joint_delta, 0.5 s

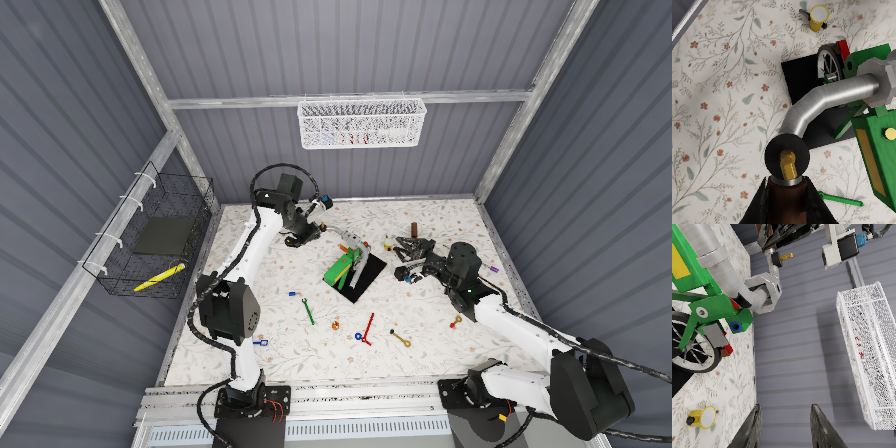R joints 19 70 35 26 -25 -78, 342 -113 239, 71 69 -13, 28 -10 95, 34. L joints -16 108 107 -66 19 37, 408 130 216, 28 -42 -86, -84 -55 -1, 23. Camera -118 74 898, 64 -1 -77, -3 -100 -1

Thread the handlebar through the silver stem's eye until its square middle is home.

L477481475512489471477
